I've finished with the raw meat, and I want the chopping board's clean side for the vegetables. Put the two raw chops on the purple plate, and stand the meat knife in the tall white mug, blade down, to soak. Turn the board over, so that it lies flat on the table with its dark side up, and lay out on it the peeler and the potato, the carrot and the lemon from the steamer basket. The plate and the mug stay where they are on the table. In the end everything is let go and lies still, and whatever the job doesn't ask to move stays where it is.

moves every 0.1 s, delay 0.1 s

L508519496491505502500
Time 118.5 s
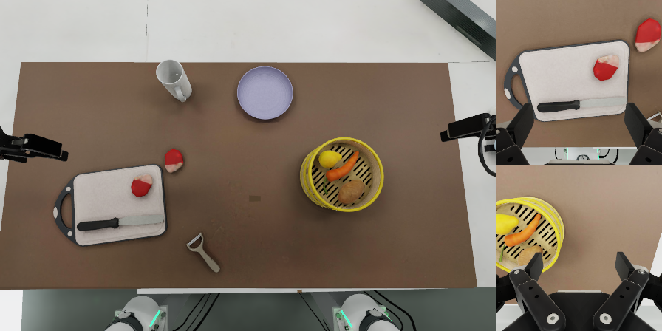C584 R615610281500600499600500502088e607552164 L392616270503599489600498502087e401552159

L515538492482509504500
L524559489473515507500
L529573491467519509500
L532579493463521510500
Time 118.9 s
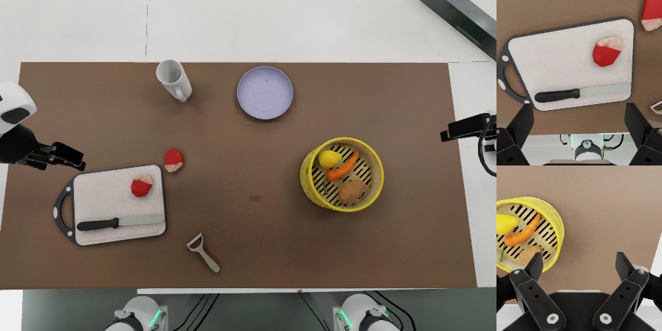C584 R615610281500600499600500502088e607552164 L396627265498596472600500494087e402555166

L531580495462522510500
L529576497463521510500
L526572497464520509500
L521558500470517508500
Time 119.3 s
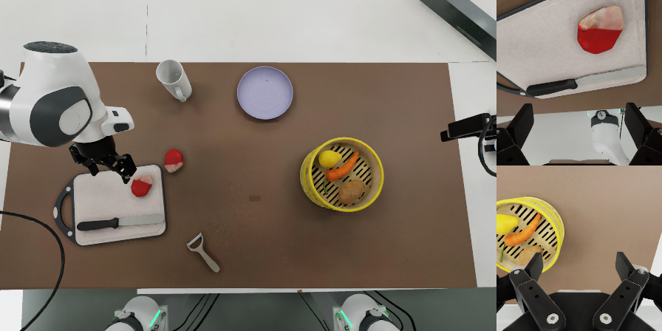C584 R615610281500600499600500502088e607552164 L407653259480577439596503473087e407569188

L517545502476514506500
L509523506486509504500
L502505507493505502500
L498493508498503500500
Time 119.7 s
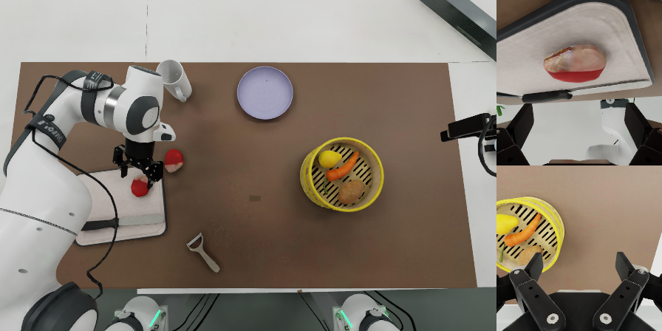C584 R615610281500600499600500502088e607552164 L413670257468558425592500460087e414586204

L496487507
L495488505
L495492503
L496495501
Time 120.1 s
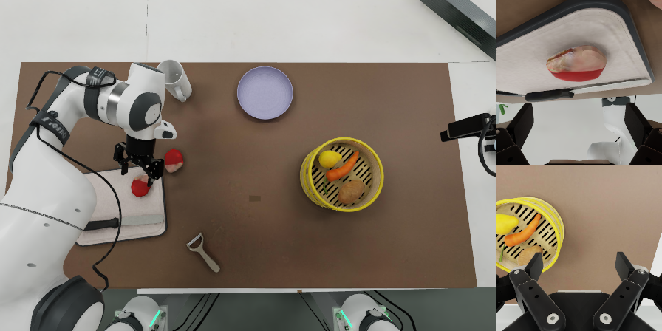C584 R615610281500600499600500502088e607552164 L413668259467557425591499459087e415588205

L498498500
hold
hold
hold
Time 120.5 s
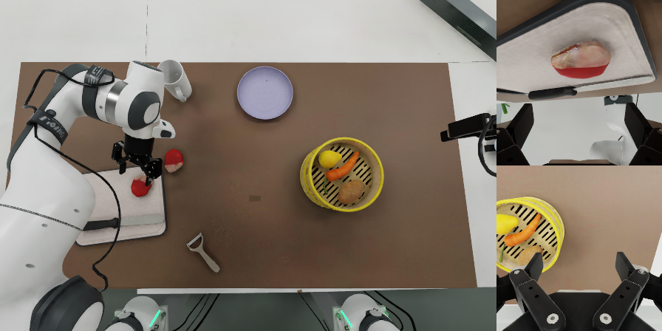C584 R615610281500600499600500502088e607552164 L412668259466557425591499458087e414588205

hold
L499509494
L497519490
L495528486
L493534483
L494529484
L496521486
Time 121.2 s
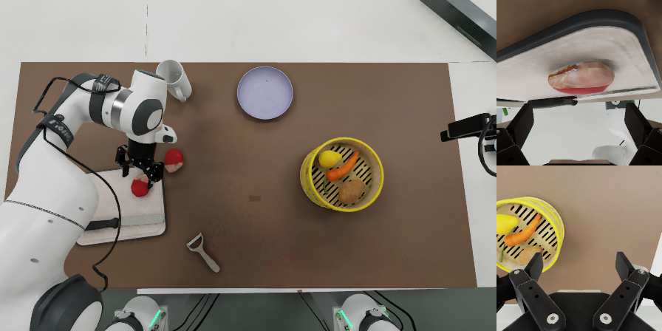C584 R615610281500600499600500502088e607552164 L411675257466556425591498458087e414588205

L498511490
L500504494503499501500
L500501495503499501500
L500500496503499501500
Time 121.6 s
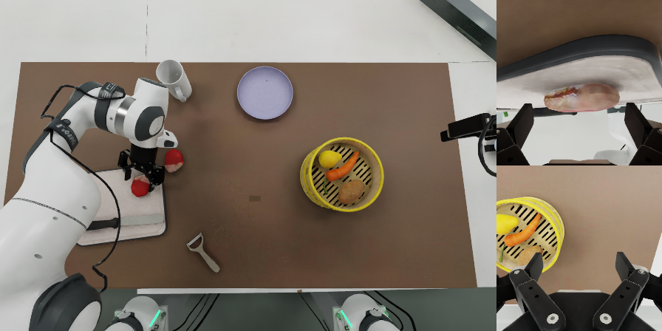C584 R615610281500600499600500502088e607552164 L410678255466556424590498457087e413588205

L500501496503499501500
L500502496503499501500
L500502496502499501460
L500501497501499501460
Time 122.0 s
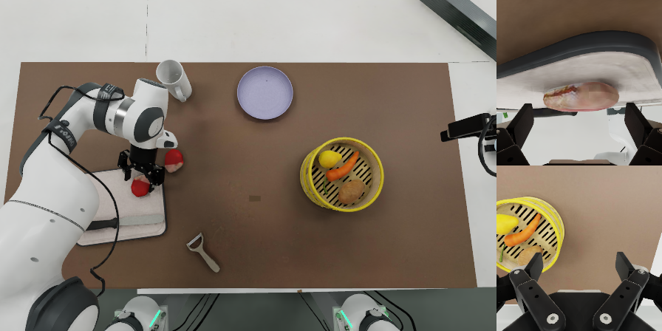C584 R615610281500600499600500502088e607552164 L410679255466557425590499457087e413587204

L500500498501499501460
L500500500500499500460
L501500501500499500460
L501501501500500500460
